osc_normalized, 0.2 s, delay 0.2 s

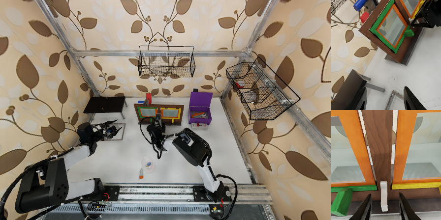R 436 -6 73, 97 -6 -25, -6 -100 -1, 38. L 354 254 148, 74 -61 -27, -61 -44 -66, 51. Camera -55 -54 801, 63 0 -78, 0 -100 0

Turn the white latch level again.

[0.000, 0.000, 0.000, 0.006, 0.002, 0.004, 0.44, 0.000, 0.000, 0.000, 0.000, 0.000, 0.000, -0.06]
